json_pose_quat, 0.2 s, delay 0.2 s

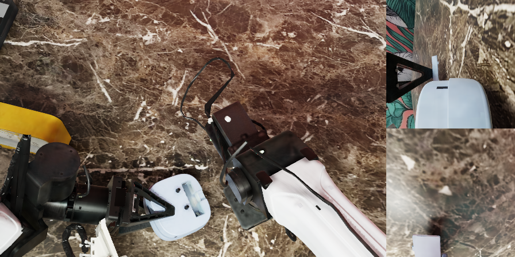R 263 -96 32, 8 -16 -98, 65 -74 17, 1. L 199 56 44, 16 -93 -33, -23 29 -93, 38. Camera 124 -13 754, 30 8 -95, 25 -97 0
{"right": {"position": [0.263, -0.096, 0.032], "rotation": [0.087, 0.933, 0.348, 0.010], "gripper": 0.001}, "left": {"position": [0.199, 0.056, 0.044], "rotation": [0.002, 0.139, -0.802, 0.581], "gripper": 0.038}}

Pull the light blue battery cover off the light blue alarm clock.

{"right": {"position": [0.265, -0.099, 0.031], "rotation": [0.114, 0.933, 0.339, 0.036], "gripper": 0.000}, "left": {"position": [0.198, 0.058, 0.038], "rotation": [0.010, 0.151, -0.807, 0.571], "gripper": 0.022}}
